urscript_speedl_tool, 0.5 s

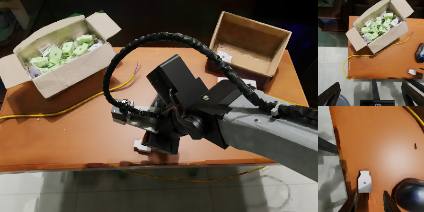R -16 487 176, -48 87 10, 19 -1 98, 40. L -279 250 211, -1 89 45, 100 -1 5, 93. Camera 553, 2 89 46, 100 -2 0

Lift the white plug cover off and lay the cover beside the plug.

speedl(in_tool([-0.001, -0.001, 0.002, 0.00, 0.00, 0.00]), a=5) # right
rq_move(148) # right
speedl(in_tool([0.000, 0.000, 0.000, 0.00, 0.00, 0.00]), a=5) # left
rq_move(0) # left
